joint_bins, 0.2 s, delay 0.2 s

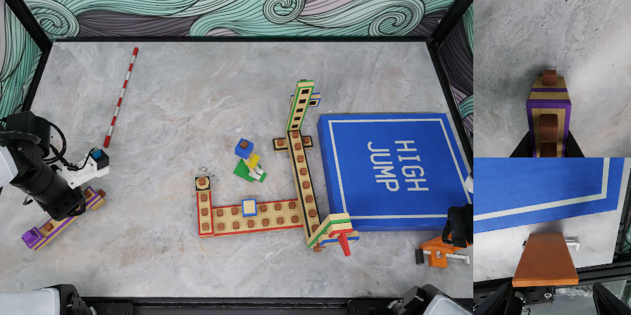R joints -35 69 50 -71 3 -28, 135 -416 113, -2 -4 -100, -14 -99 4, 82. L joints 13 85 47 -52 0 55, 223 350 47, 1 -2 -100, -68 -73 1, 31. Camera -3 7 717, 45 0 -89, 0 -100 0

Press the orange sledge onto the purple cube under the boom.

128 127 127 129 128 127 224 128 128 128 128 128 128 49
